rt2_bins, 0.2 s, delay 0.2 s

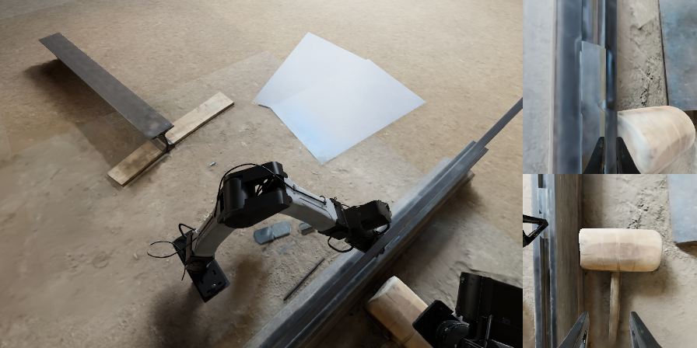R 308 -148 325, 39 1 -92, 6 -100 1, 39. L 437 21 148, 49 -51 -71, 4 -80 60, 12. Camera 12 16 902, 34 46 -82, 81 -59 0

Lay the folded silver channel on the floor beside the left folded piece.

0 128 128 128 128 128 128 147 128 129 125 128 128 128 225
